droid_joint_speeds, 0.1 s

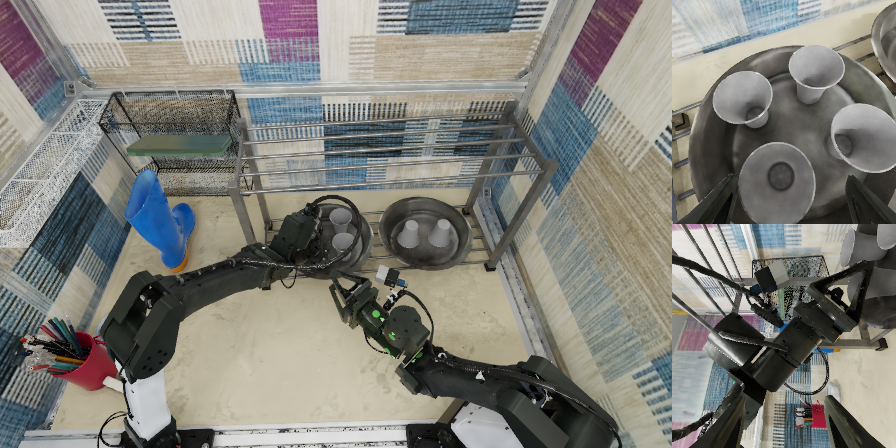R joints 42 69 15 59 -1 90, 269 -63 218, 74 67 6, 4 5 -100, 61. L joints -40 111 80 -10 -15 -11, 435 -5 133, 71 -27 -65, -37 -93 -1, 80. Camera -111 -64 885, 63 0 -78, -2 -100 -1

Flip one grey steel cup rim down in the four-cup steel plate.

[0.00, 0.00, 0.00, 0.00, 0.00, 0.00, 0.35, 0.02, 0.05, -0.05, 0.11, 0.02, 0.00, 0.14]
